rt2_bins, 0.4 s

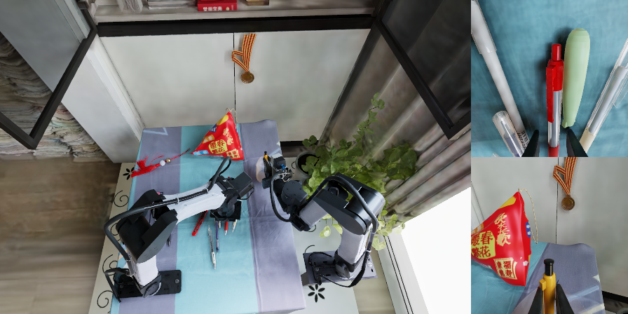R 358 -104 123, 96 27 -3, 27 -96 -1, 10. L 196 55 15, 1 -1 -100, -15 -99 0, 24. Camera -95 32 933, 51 -3 -86, -8 -100 -1

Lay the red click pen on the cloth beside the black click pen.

0 128 128 128 128 128 128 255 129 127 138 123 125 128 255
